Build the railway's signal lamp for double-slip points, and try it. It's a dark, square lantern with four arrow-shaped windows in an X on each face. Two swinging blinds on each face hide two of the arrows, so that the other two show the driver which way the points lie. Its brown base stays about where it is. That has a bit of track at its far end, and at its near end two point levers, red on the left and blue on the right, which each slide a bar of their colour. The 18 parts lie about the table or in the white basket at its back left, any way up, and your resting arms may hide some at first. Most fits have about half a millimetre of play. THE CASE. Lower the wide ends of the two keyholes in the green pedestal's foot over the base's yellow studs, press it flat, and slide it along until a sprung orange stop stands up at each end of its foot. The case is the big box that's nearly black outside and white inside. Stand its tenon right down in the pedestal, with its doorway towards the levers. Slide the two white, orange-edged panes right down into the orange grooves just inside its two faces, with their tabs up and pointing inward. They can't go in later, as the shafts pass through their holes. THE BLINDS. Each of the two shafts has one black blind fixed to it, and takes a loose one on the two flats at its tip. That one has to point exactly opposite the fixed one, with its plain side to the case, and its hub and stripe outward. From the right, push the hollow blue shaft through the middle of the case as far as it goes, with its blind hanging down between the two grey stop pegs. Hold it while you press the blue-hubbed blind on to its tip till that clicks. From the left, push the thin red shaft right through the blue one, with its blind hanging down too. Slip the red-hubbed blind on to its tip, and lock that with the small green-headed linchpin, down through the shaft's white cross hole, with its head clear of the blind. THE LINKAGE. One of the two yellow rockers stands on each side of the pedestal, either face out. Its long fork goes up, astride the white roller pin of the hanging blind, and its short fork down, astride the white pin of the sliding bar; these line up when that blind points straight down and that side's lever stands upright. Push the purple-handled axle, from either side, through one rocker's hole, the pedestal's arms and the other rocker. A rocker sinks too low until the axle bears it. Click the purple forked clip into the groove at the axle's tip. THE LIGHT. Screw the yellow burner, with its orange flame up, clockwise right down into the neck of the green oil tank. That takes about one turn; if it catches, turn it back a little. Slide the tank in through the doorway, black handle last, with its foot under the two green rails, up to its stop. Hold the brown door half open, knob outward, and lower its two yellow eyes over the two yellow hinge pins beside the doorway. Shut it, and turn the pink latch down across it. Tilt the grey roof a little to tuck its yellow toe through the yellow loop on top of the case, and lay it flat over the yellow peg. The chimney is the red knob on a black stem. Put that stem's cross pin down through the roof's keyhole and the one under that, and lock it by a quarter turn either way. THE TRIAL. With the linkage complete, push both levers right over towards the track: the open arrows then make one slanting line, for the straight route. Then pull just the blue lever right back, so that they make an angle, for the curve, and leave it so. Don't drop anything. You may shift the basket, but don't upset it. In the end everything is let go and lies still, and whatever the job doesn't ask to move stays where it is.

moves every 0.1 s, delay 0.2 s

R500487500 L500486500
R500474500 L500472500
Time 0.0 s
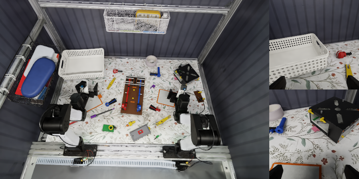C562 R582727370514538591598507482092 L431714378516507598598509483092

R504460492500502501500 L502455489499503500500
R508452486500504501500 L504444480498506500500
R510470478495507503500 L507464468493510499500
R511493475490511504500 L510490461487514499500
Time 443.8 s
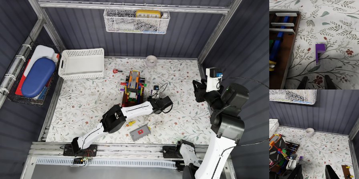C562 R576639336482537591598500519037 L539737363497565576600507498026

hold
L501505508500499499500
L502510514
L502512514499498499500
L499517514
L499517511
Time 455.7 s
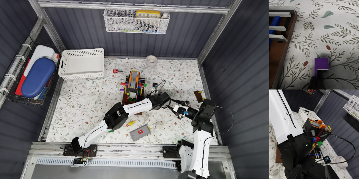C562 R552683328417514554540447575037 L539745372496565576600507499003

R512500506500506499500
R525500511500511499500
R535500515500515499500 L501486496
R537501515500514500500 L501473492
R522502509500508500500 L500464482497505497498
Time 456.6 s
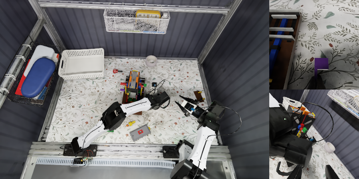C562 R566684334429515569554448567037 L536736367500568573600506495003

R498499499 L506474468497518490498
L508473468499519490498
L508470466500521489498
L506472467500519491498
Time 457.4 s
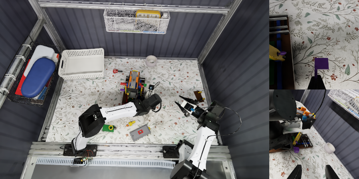C562 R565684333428515568553448567037 L533718348535569564592488462003

L491472462494520494498
L487476462492519495498
R486506496501495499500 L480482464489518497498
R473511492502489499500 L476488465486517498498
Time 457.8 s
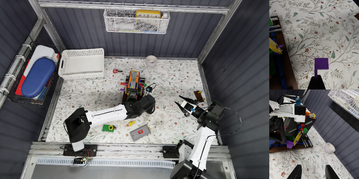C562 R565683333428515568552447567037 L530708338550568554583480448003

R466516490502487499500 L472496469484515500498
R466520490501487499500 L468501473482513502498
R466521492501488498500 L467504473480513502498
R470519495502490497500 L469506474480512502498
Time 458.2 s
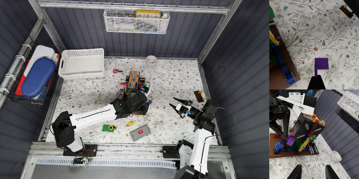C562 R554686330418513556541445573037 L523703333556572541577473443003

R470520497502491496500 L469507474478511502498
R470520498503491496500 L470507474477510503498
R471520498503492496500 L472505476478509502498
R470520499503492496500 L473500477478508501498
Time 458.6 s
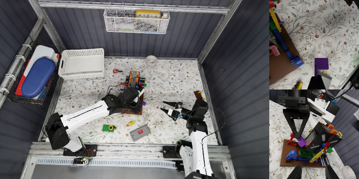C562 R541691325409513540525442577037 L514704330556580524575465443003

R469521500503492496500 L474496477478508500498
R470521501503493497500 L476494478480507500498
R472520502503494497500 L478495478480507501498
R476517504504496497500 L480497478480506501498
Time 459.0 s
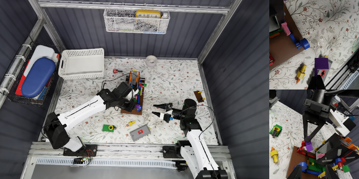C562 R529696321404515524510440580037 L505705328554584507574457449003

R478514505504497498500 L482499479481506501498
R483512505504499498500 L484503481482505502498
R489510506504501498500 L489504482485504501498
R491509507503503498500 L494503485489504500498
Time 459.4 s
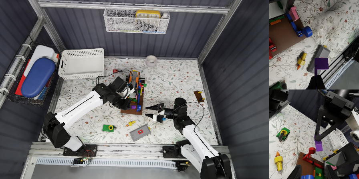C562 R520700320402516513501439579037 L499703326551585493574451454003

R492509507501504498500 L498502487492503499498
R492510507500505499500 L500501490494503499498
R493510508500505499500 L500501492495502499498
R493510508500506499500 L500501493495502499498
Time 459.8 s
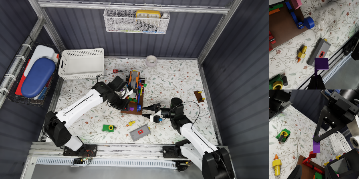C562 R517700320402516512499437578037 L498703324551586489574450455003

R493509508500506498500 L500501494496501499498
R494509507500506498500 L500500496
R498509508499506498500 L500500498
R501509508499505499500
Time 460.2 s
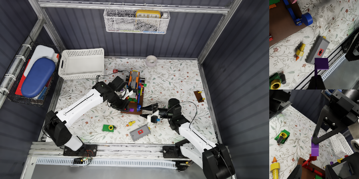C562 R514701320402516512499437577037 L498703322551585485573448455003

R502509508499505499500
R502509507499505498500
R502509506499505498500
R502507505499504498500
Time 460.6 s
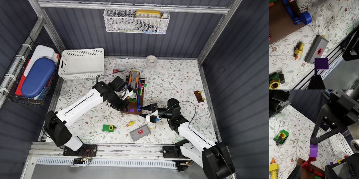C562 R514701321402516513500437578037 L498703322551584484573448456003

R502505503
R501502502
R501502501
hold
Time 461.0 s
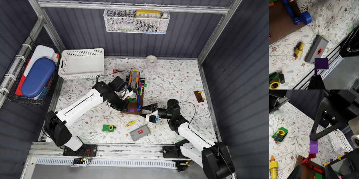C562 R514703322403517517502437578037 L498703322551584484573448456003

hold
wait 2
R490501501498498499500
R481502502497497499500
R481500503498497499500
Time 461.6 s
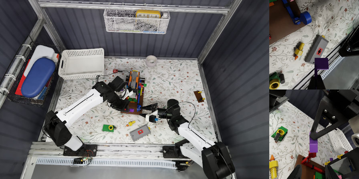C562 R513705322403519515501439580037 L498703322551584484573448456003

R481492506
R483486508504501502500
R483487507504501503500
R487487507504501503500
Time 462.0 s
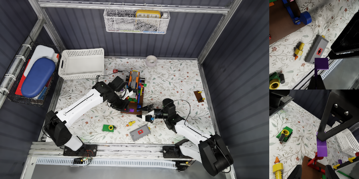C562 R508707322403522512497442582037 L498703322551584484573448456003

R489487508504501503500
R489487508504501503500
R487487507504501503500
R486487506504500503500
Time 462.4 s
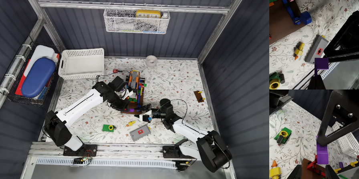C562 R506708323403522513498442582037 L497703322551585485573448456003

R485485505504499503500 L502499499
R487483504504499504500 L503499500
R490482503505499505500 L503499500
R492481502505498505500 L502499500
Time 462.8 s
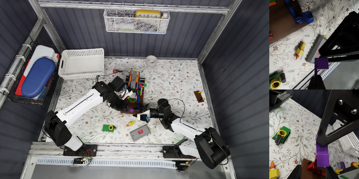C562 R504710324404524514498444583037 L497704322550585484574448456003

R492481502506498505500 L502499501
R492481501506497505500 L502499501
R492481501506497505500 L502499500
R493481501505497505500 L502499501
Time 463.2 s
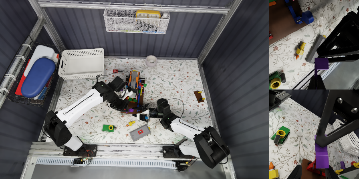C562 R504710324404524515499444583037 L497704322550585485574448456003

R494481501505497505500 L501499501
R494482500506497505500 L502499500
R495483500506497504500 L502499500
R496485499505498504500 L502501500
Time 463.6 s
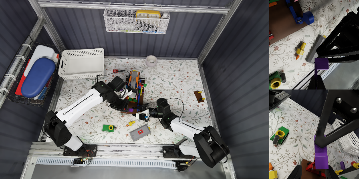C562 R503709324404524515499444583037 L496703323551585485574448457003

R496486499505498504500 L503501500
R496486499505498504478 L503502500
R496486499505498504478 L503502500
R497488497505497503488 L504502501
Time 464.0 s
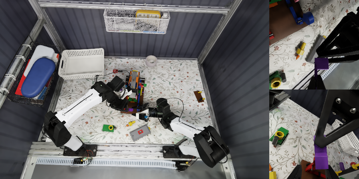C562 R503708325404523516500443582028 L496703322551585485574448457003

R498491495503496503500 L504502504
R498492495503496503500 L504502504
R498492495503496503500 L504502504
R498492495503497502485 L504502504
R499493496502497502485 L504502504
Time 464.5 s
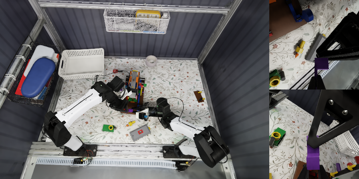C562 R502707325404522516500442581015 L496703322551584483574447458003

R499493496502497502487 L504502504
R499493496502497502487 L504502504
R499493496502497502487 L504502504
R499494496502497502490 L504502504
R499493496502497502490 L504502504
R499493496502497502490 L504502504
R499493496502497502490 L504502504
R499494496502497502490 L504502504
R499494496502497502490 L504502504
R499494496502497502490 L504502504
R499494496502497502490 L504502504
R499494496502498502490 L502501502501500500498
R499494496502498502490 L500501500
R499494496501498502490 L500501500500500500519
R499495496501498502490 L500501501500500500519
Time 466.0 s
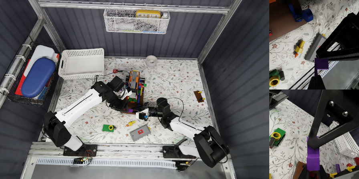C562 R502707325404521516500441581015 L496703321551584484574447458003

R500497497 L501502501500500500514
R503505501 L501503501
R503505501 L502503501
R503505501 L502503501
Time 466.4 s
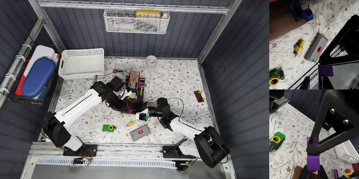C562 R501704324403518513499439579014 L496702321552584484574447458021

R503505501 L501503501
R503505501 L501503501
R503505501 L501503501
R502505501 L501503501
R502505501 L501503501
R501505501 L501503501
R501505501 L500503501
R501505500 L500503501
R501505500 L500503501
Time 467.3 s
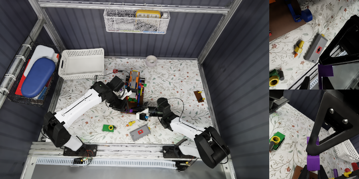C562 R502704324403518514500439579014 L496702321552584484573446458021

R501504500 L500502501
R501504501
R501503501
R501503501
R500503500
R500503500
R500503500
R500502500
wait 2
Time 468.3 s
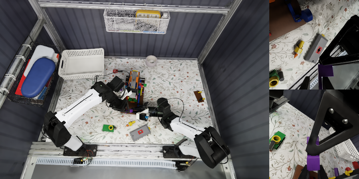C562 R502705324403519514500440580014 L496703322551584484574447458021

L495493501
L491486502
L487479503
L485474502
R500502501 L481472500
R501502501 L480473496497501500500
R501502501 L484481493496502500500
